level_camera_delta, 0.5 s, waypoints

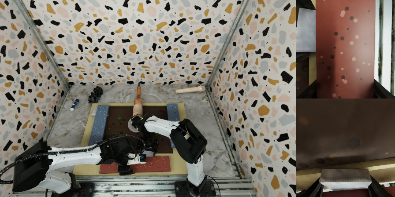R 4 849 301, -1 95 -31, 98 -5 -17, 69. L -75 841 235, 43 90 1, 3 0 -100, 76. Camera 897, 1 77 64, 100 -1 0

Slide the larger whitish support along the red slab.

R519496499500501498490 L501490499499500495489
